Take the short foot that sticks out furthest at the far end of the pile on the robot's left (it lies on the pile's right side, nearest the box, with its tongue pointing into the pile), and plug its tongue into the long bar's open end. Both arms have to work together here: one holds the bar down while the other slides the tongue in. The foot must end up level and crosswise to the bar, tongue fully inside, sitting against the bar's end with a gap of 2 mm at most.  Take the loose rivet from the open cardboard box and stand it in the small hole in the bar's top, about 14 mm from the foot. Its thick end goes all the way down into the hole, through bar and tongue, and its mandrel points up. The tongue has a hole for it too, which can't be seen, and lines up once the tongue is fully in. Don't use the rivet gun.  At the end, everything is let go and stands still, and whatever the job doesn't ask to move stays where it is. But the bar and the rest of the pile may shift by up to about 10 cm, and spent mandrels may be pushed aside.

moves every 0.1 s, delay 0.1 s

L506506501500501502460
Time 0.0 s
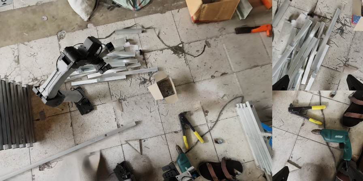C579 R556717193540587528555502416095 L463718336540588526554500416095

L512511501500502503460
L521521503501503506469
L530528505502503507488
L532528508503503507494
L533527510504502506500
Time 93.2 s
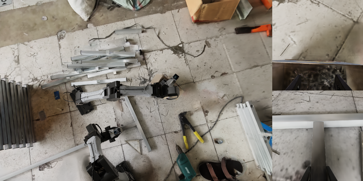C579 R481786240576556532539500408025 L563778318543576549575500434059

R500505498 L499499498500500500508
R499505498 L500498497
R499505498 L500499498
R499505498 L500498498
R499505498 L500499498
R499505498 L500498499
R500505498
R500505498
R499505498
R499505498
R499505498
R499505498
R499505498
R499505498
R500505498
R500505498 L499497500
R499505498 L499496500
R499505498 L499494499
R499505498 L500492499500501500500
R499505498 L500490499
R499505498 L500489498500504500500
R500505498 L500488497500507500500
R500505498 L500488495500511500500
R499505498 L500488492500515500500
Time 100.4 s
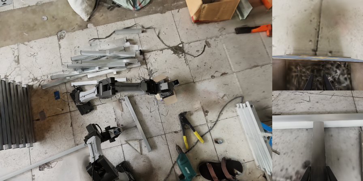C579 R481786240576556532539500408025 L559778309554581520533501406017

R499505498 L505448494495505496500
R499505498 L504457492494507499500
R499505498 L503465493493507500500
R499505498 L503476496494505501500
R499505498 L501491496494505504500
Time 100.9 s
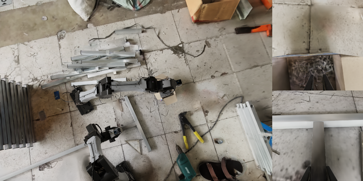C579 R481786240576556532539500408025 L559765305554583509524495403017

R499505498 L500501496494506506500
R500505498 L500503496495505506500
R500505498 L501499498495504504500
R499505498 L502494499496503502500
R499505498 L503492502
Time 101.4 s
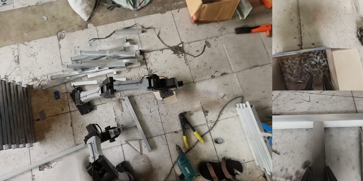C579 R481786240576556532539500408025 L558767302547588498514490402017

R499505498 L503493504
R499505498 L504493505500497498500
R499505498 L507492506500497497500
R499505498 L508492507501496496500
R499505498 L509491507501496495500
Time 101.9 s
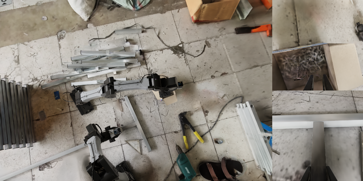C579 R481786240576556532539500408025 L557767301544590494512488401017

R499505498 L508493507501496496500
R499505498 L508493506501497496500
R499505498 L507494505501497497500
R499505498 L505497503500498498500
R499505498 L502501502
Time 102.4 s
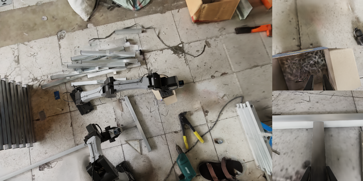C579 R481786240576556532539500408025 L559764302547588495513488402017

R500505498 L500503501
R499505498 L500503500
R499505498 L499503500
R499505498 L499502500
R499505498
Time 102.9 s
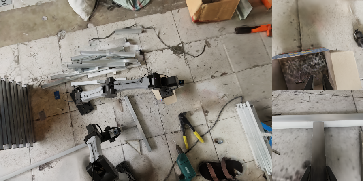C579 R481786240576556532539500408025 L559764302548588496514488402017

R499505498
R499505498
R500505498498501502490
R500505498 L501506499
R499505498 L502511499500502501500
R499505498 L506520499501503502500
R499505498 L508527499501505503500
R499505498 L507522499501505502500
R499505498 L505516498500505501500
